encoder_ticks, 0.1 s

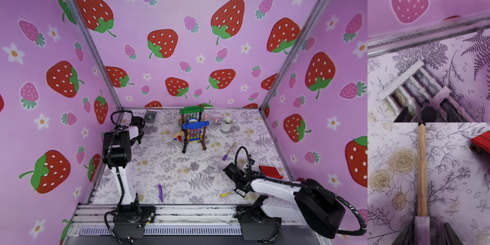R joints 39 68 18 -29 38 71, 196 -282 19, 51 -39 -77, -58 -81 2, 36. L joints 5 119 75 -25 -40 -60, 432 443 35, 23 65 -73, 95 -32 2, 41. Camera -124 55 882, 64 0 -77, 0 -100 -1
2492,2826,2252,1722,2481,2852,36,2102,3402,2905,1765,1598,1361,41

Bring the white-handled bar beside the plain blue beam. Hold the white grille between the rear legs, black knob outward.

2475,2842,2242,1770,2466,2827,36,2112,3411,2904,1787,1601,1381,42
